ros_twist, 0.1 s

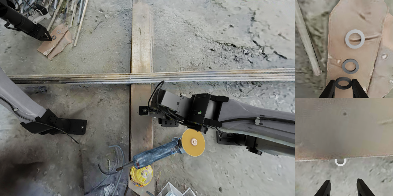R 83 -41 58, -3 35 -94, 100 4 -2, 40. L 453 573 14, 15 -1 -99, -39 -92 -5, 27. Camera 61 0 564, 17 3 -99, 6 -100 -3

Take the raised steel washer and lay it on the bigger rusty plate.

right_twist: {linear: {x: -0.009, y: 0.046, z: -0.061}, angular: {x: -0.12, y: 0.04, z: 0.05}}
right_gripper: {position: 0.040}
left_twist: {linear: {x: 0.003, y: 0.003, z: 0.011}, angular: {x: 0.00, y: 0.00, z: 0.00}}
left_gripper: {position: 0.036}
